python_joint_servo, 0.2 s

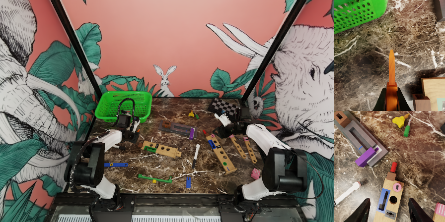R joints -3 87 59 -35 -27 -29, 359 -251 130, 43 42 -80, 56 -82 -13, 55. L joints -5 91 48 -19 6 14, 353 251 60, 44 -16 -88, -36 -93 -1, 13. Camera -122 54 879, 64 0 -77, 1 -100 1
right.servo_j([-0.053, 1.523, 1.026, -0.604, -0.472, -0.515])
right.gripper.move(0.055)
left.servo_j([-0.088, 1.581, 0.834, -0.336, 0.110, 0.245])
left.gripper.move(0.013)

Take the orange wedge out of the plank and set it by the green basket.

right.servo_j([-0.143, 1.383, 0.918, -0.551, -0.696, -0.677])
right.gripper.move(0.056)
left.servo_j([-0.026, 1.617, 0.764, -0.219, 0.170, 0.329])
left.gripper.move(0.000)
